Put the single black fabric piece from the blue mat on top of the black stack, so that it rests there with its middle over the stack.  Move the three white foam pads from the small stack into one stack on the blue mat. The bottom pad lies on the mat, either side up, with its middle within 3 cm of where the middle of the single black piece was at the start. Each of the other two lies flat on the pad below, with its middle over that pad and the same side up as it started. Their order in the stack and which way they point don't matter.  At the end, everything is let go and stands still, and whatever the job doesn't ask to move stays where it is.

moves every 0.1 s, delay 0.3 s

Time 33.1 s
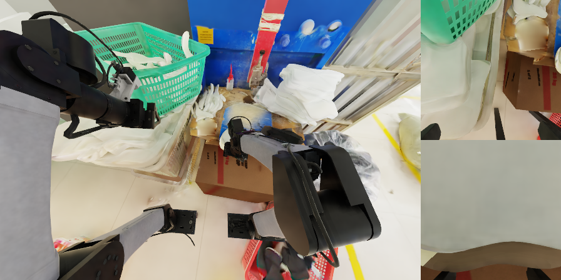C559 R524647314503597525599501484068 L444571309502587549600500495092

R502504483496501498500
R502502485496501498500
R502499489498501498500
R503497492
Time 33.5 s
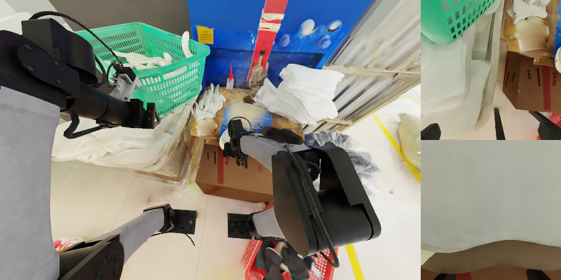C559 R524648314502597525599501484068 L444571309502587549600500495092

R504498494
R504499496
R503501497
R502501498
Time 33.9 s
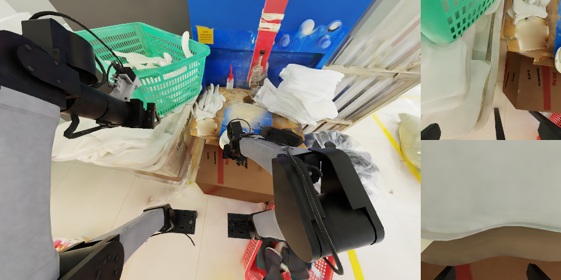C559 R523648312503597524599501484068 L444571309502587549600500495092

hold
hold
hold
hold
